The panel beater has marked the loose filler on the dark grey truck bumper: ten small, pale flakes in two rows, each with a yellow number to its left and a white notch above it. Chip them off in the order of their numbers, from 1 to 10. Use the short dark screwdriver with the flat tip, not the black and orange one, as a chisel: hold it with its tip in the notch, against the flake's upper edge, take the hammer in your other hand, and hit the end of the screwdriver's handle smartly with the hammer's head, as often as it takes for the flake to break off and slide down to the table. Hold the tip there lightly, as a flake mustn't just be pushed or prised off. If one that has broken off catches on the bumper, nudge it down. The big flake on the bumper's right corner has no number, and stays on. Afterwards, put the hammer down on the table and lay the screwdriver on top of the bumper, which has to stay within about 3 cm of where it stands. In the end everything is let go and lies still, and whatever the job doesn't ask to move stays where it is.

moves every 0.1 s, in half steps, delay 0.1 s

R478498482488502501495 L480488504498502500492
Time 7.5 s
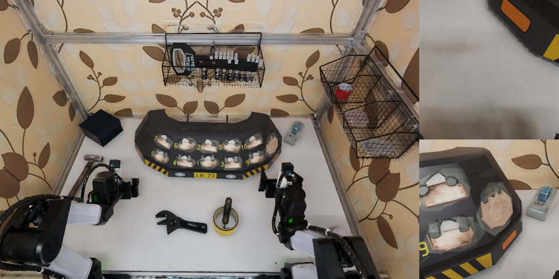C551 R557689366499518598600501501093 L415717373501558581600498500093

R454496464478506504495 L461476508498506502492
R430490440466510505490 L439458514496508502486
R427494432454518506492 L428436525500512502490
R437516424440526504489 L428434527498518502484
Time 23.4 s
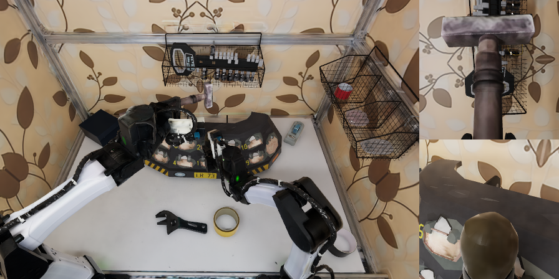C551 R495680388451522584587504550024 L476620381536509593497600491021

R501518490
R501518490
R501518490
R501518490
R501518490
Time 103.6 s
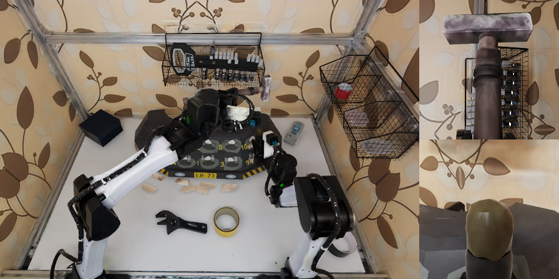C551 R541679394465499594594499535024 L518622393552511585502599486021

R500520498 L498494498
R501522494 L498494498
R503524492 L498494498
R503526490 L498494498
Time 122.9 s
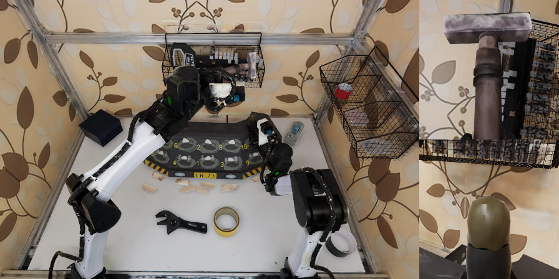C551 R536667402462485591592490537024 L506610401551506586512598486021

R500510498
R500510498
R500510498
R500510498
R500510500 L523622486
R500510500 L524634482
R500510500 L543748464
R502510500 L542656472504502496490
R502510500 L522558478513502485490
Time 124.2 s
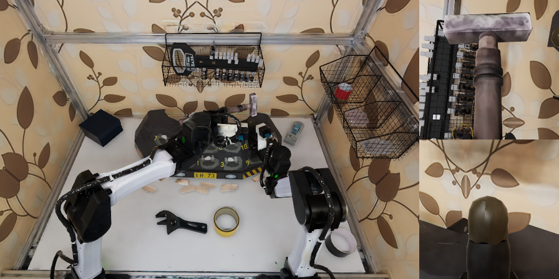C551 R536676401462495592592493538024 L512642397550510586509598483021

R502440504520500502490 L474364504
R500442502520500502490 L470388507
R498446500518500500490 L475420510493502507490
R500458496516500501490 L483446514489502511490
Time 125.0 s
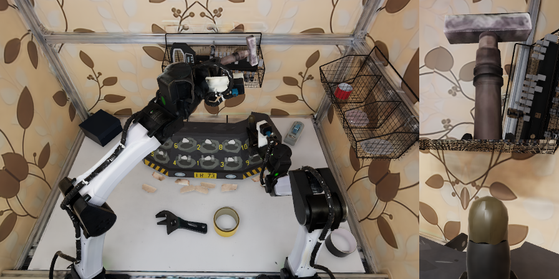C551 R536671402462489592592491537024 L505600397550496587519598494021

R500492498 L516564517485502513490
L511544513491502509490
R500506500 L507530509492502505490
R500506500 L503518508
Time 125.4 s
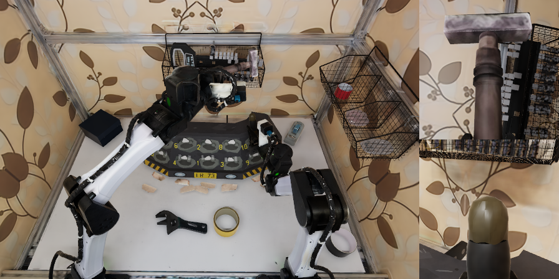C551 R536668402462486591592490537024 L507608398551505586513598487021

R500506500 L500508504
R500506500
R500506500 L498496500
R500506502 L500496500
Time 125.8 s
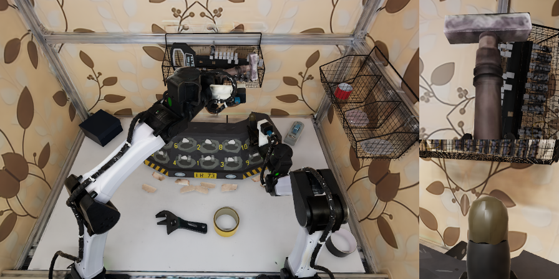C551 R536668402462486591592490537024 L507610399551507586511598485021

R500506502 L500496500
R500506502 L500496500
R500506502 L500496500
R500506502 L500496500
R500506500 L500496500
R500506502 L500496500
R500506502
R505494493 L482482478498498498490
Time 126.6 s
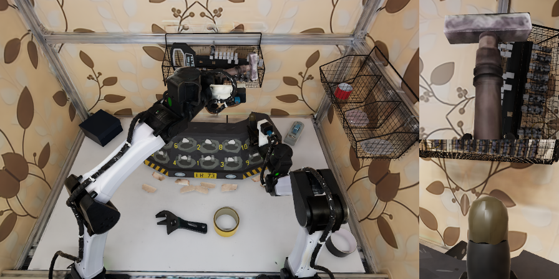C551 R536668402462486591592490537024 L507610399551507586512598485021

R509482485 L466468457493496495490
R510470479 L452458436487496493490
R508472479 L452456438489496493490
R504488482497498494490 L431454432489494489490
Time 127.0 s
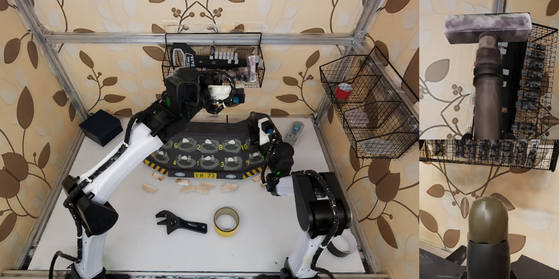C551 R536664401462485591593490537024 L505610397550511586513597480021

R501506484491494491490 L421464427487492487490
R499512484487492489490 L423482431485492489490
R493510485486488483490 L422506441483492490490
R485508485486486477490 L423528451481492488490
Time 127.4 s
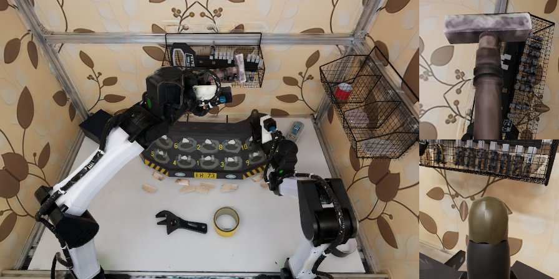C551 R537661399462488591592488537024 L496606389549513586519595475021

R479508488485482473490 L422548457479492488490
R481504494488484477490 L439532472485494489490
R482502496490484479490 L439524474487494487490
R481506494488484477490 L439522468489494485490
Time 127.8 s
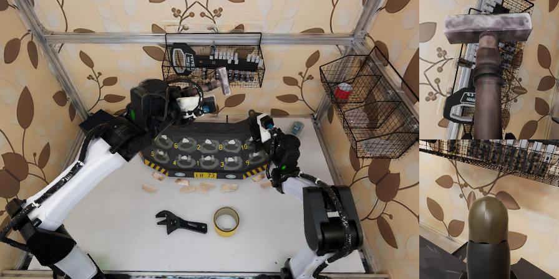C551 R536661398456497590588480543024 L485615384545522587523591465021

R479508494486482475490 L430534458487496485490
R483504494490486481490 L443518465491496487490
R483502492490484481490 L445514467493496485490
R481506490488484479490 L443520467490496483490
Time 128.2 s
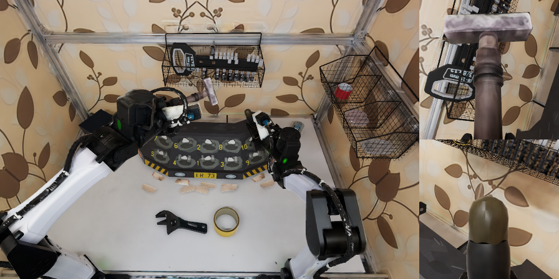C551 R533661398451506587583474549024 L476621380543527586529586459021

R479502490488482477490 L434542460485496485490
R483498490490484481490 L449530469489498489490
R479502488490482481490 L449532469489498489490
R477506488488480479490 L449540467485498487490
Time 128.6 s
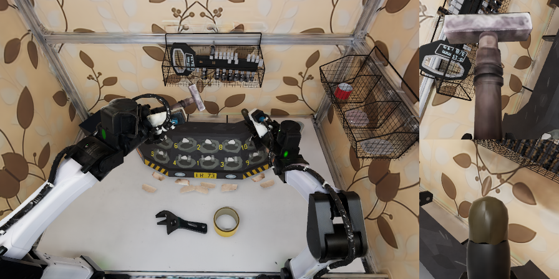C551 R532660398448515584578468554024 L467627377541530586536582455021

R473506488486480477490 L438556462481498488490
R477504490488482481490 L453542468485498491490
R479510488488482481490 L453546466485500491490
R475518488486480479490 L452552464483500492490
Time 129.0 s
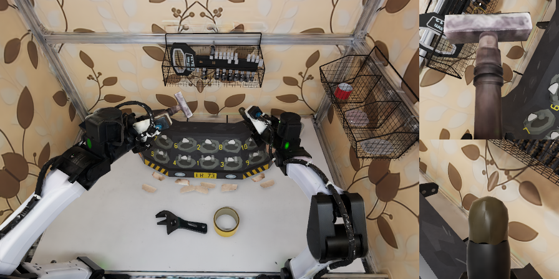C551 R531658399446523581572462559024 L457632373540533585543576451021

R471518489484478477490 L440566461479500490490
R471518491486480483490 L455552468481500494490
R467532491482480484490 L459556466481502494490
R467546493478480482490 L461564465479504492490
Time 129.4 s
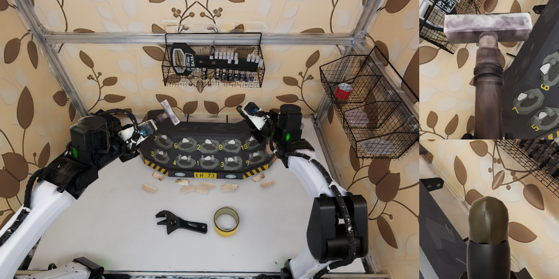C551 R530655399445530578564456563024 L448638370539537585549570447021

R465546495476478478490 L450580460475502490490
R471538495480482484490 L463566467479502494490
R471538493480482484490 L469568467479504494490
R473542492480482482490 L469572467477506492490
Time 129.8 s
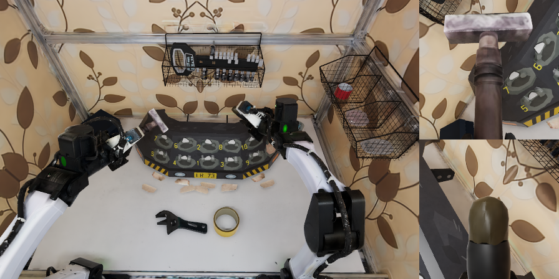C551 R527656399444539573556454569024 L439646367537542583554563444021

R470544497480482478490 L456584464475504490490
R476542496482484484490 L469572469477504492490
R478544496480486482490 L475576466477508492490
R478546496478486482490 L479582466475510490490
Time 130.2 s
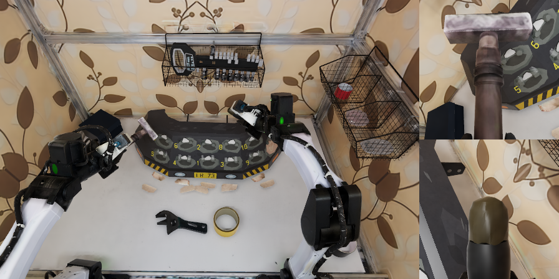C551 R524657400443547567547452574024 L430654365535546581559556442021

R474546500478484478490 L468592463475508488490
R478544496480486484490 L479578468477508492490
R479548494480486482490 L483580465477512490490
R479552494478486480490 L483580465477514490490
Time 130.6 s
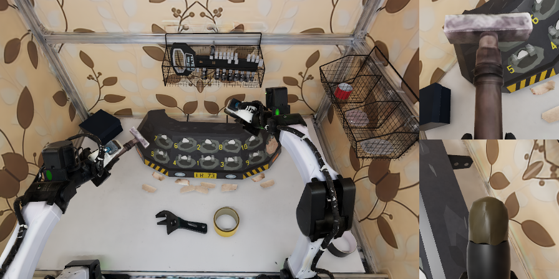C551 R522658401444554563540451577024 L422663363534551579565548441021

R476550498478484478490 L475594464475512486490
R478548496480486484490 L487584467477512490490
R479552492478486482490 L491588465475514486490
R479554492478486480490 L491590465474516484490
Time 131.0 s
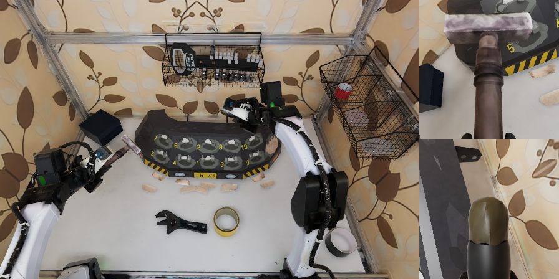C551 R520660403447562558531451581024 L414672362533555577569542440021

R474552498478484478490 L480600462472514482490
R477550494478486482490 L493590463474514484490
R481554490476486480490 L498588460474516482490
R483556490476486480490 L500584460476518478490
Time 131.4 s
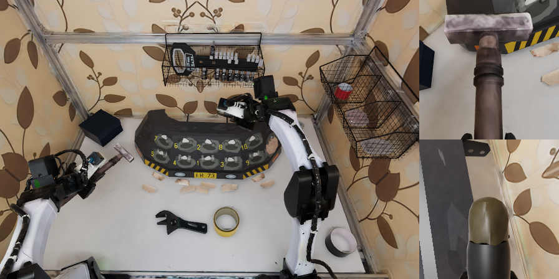C551 R518661405450569553522451584024 L406682360532560573572534440021

R479556492476486478490 L492594457472516475490
R481556488476488482490 L504586455474516476490
R484560483476490484490 L510584453476516474490
R486562481476490484490 L511584451475516470490
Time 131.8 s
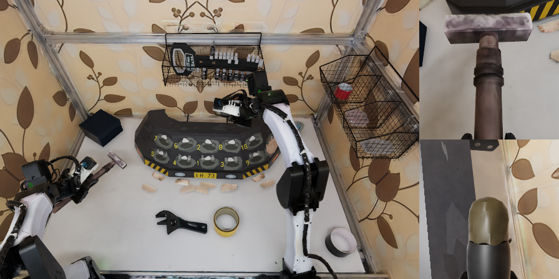C551 R516663407454574549514452587024 L397692359531565569575528440021

R487560485477490486490 L503592449473514466490
R487556487479490488490 L516580452475514468490
R488560483479492492490 L526572453479514470490
R488562481481494494490 L534562459485516469490
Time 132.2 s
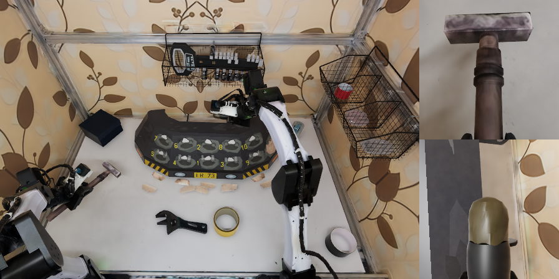C551 R515665408458578545509454588024 L389703357532570563577519439021

R488560483483494494490 L532564459485514469490
R486560483484494496490 L540556458485514467490
R487552487486494497490 L552548459489514469490
R487552487486494499490 L561542460491514469490
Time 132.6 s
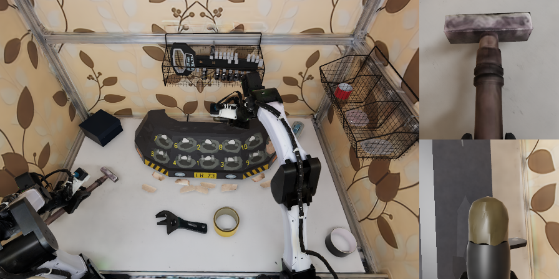C551 R515669407459581543508456590024 L385710356532572561578517439021

R487550489488496499490 L565544460491514469490
R489550489488496499490 L566544458489514467490
R489542489490496499490 L566540458489514467490
R487534489492496501490 L566536458489512467490
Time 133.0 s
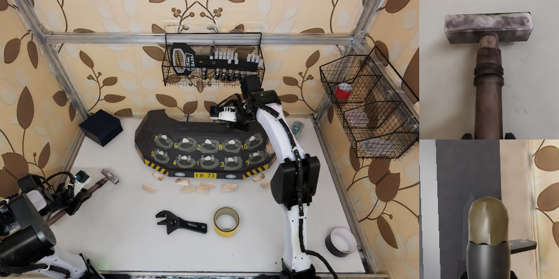C551 R515672407460582541507458590024 L384714357532572561577518439021

R487532489492496501490 L568536457489512467490
R487530487492496501490 L568538456489512465490
R487522487492496501490 L568534456487512465490
R487520485492496501490 L570528455487512465490
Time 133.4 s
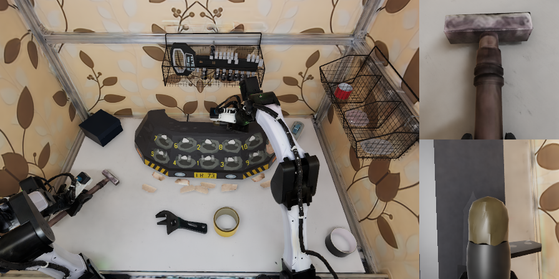C551 R515674407460582541507458591024 L384717357532572562577519439021

R487520485492496501490 L570520455489512465490
R489520485492496501490 L570520453487512465490
R489520485492496501490 L572520453487512465490
R489518487492496501490 L572520451487512465490
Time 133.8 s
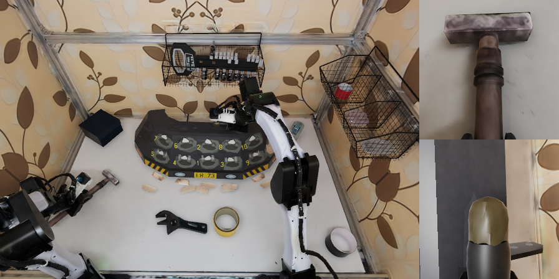C551 R515675407460582540507459591024 L384717357532572562577519439021

R493510491494496503490 L568518456487512465490
R493510491494496503490 L557512463487510469490
R497510490494498503490 L545508468488506475490
R497510492 L536504473488504481490
